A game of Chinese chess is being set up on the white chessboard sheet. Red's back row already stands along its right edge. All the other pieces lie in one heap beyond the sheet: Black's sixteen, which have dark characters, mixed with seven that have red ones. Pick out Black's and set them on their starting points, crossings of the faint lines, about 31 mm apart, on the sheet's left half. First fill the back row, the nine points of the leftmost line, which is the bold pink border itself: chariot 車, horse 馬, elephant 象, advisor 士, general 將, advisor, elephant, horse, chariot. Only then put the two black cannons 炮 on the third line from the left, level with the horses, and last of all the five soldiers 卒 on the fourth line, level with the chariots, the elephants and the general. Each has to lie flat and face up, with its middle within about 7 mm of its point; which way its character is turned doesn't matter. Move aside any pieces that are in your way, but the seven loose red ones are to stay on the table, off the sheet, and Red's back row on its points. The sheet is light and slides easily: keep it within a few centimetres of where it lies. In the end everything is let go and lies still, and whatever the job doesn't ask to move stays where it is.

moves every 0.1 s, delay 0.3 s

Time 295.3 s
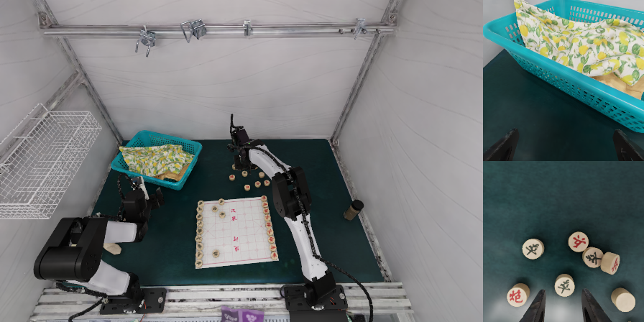C550 R504711413493591541599501514035 L401704375477542588597499526094

R501518497497500499500
R502522496496500498500
R503525496495500498500
R503524496495500498500
R502519496496500498500
R502513497497500499500
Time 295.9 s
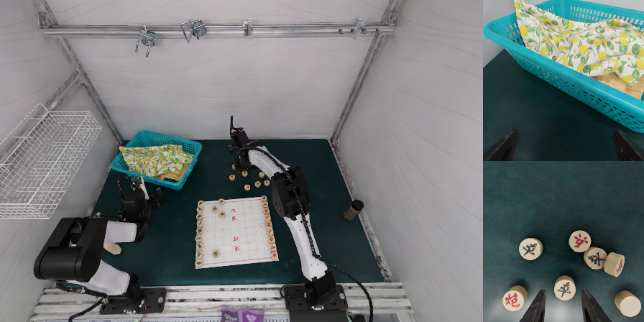C550 R504714412494592540599501514035 L401704375477542588597499526094

R502507498
R502505499
R502504499
R502504499
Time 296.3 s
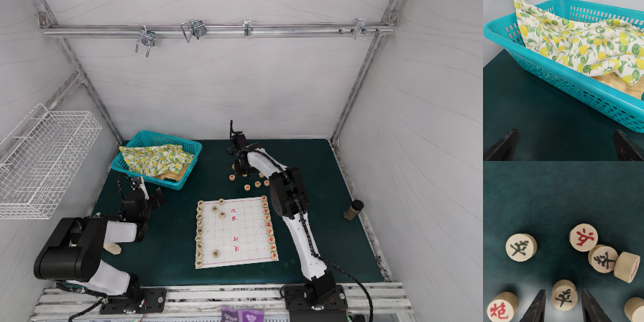C550 R504719411495593537599500515035 L401704375477542588597499526094

R502504499
R502505499
R502504499
R502503499
R501501499500500499485
R500500499500500499485
R500500499500500499492
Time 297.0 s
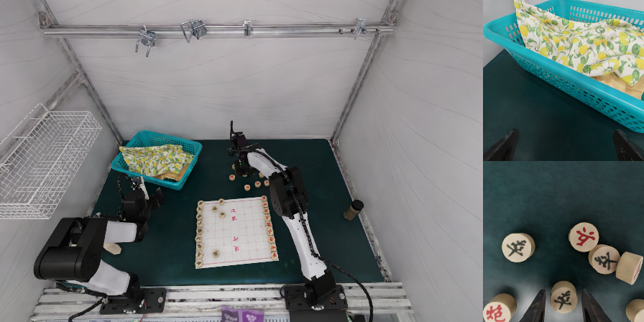C550 R505720411495593536599500514035 L401704375477542588597499526094

R500500499500500499495
R500500499500500499495
R500500499500500499495
R499490501502500500505
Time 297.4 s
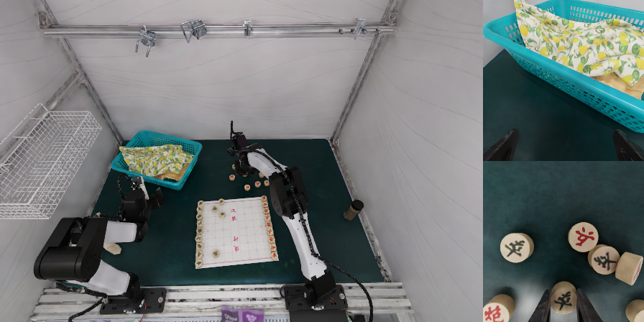C550 R505720411495593536599500514024 L401704375477542588597499526094

R499480503504500501500
R498464505507500503500
R497449507509500504500
R495443503510500504500
R493440498509500504500
R490448483507500503500
R487461469505500503500
R486472469503500502500
R483474471504500503500
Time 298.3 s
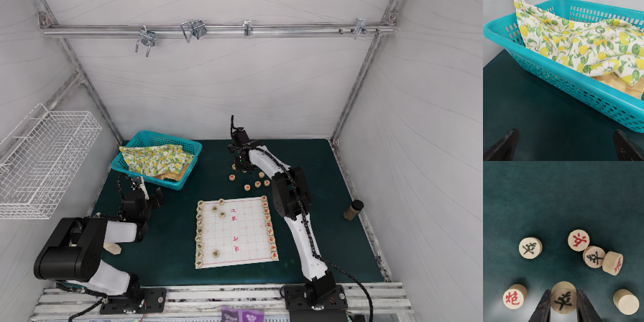C550 R504711412493591541599501514024 L401704375477542588597499526094

R483473473506501504500
R485474466506501504500
R486472477507501504500
R484472478507502505500
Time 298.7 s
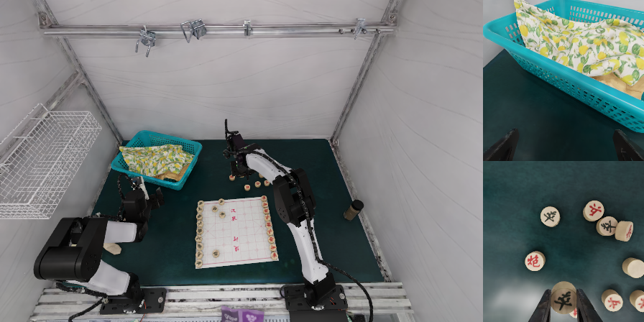C550 R500709400493592538599501516024 L401704375477542588597499526094

R484475477507502505500
R485480467506502504500
R486479475506502504500
R484479476506502505500
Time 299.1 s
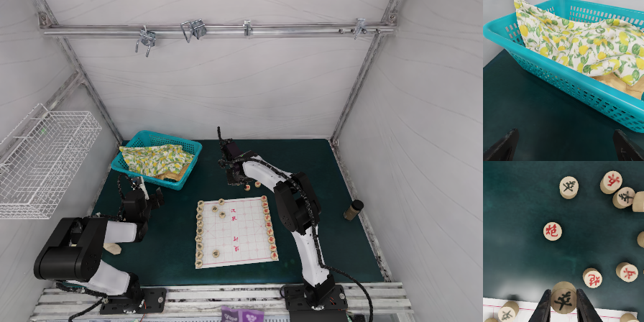C550 R496707389492592538598501518024 L401704375477542588597499526094

R485480475506502505500
R485483467505502505500
R487482475505502505500
R485483475505502505500
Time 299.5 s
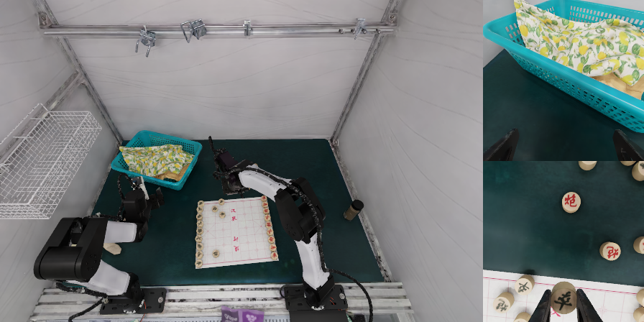C550 R492707377491592537598502518024 L401704375477542588597499526094

R486485473505503505500
R487488466505503504500
R488486474505502504500
R487487475505502505500
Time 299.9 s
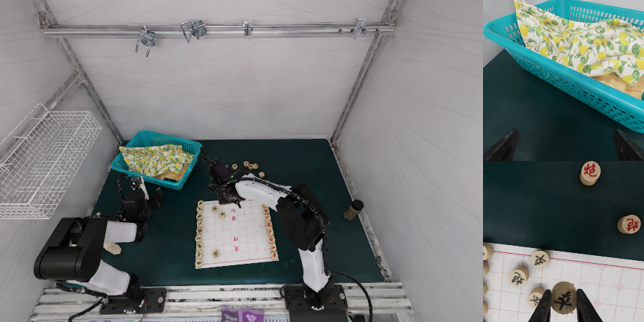C550 R488707367490593537598502520024 L401704375477542588597499526094

R488489475505503506500
R489492471504503505500
R489491477504503505500
R490491483505503505500
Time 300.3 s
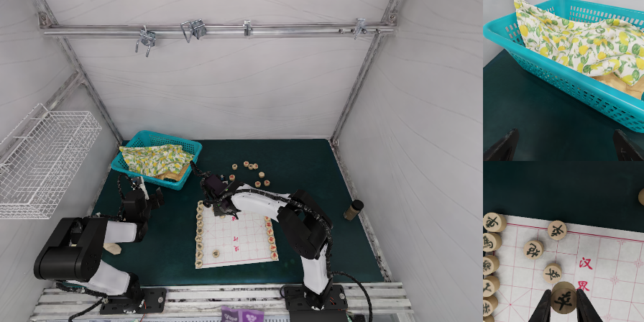C550 R484709356490593536598503521024 L401704375477542588597499526094

R493492488505503505500
R495493489504503504500
R494492491504503505500
R494490495504502505500
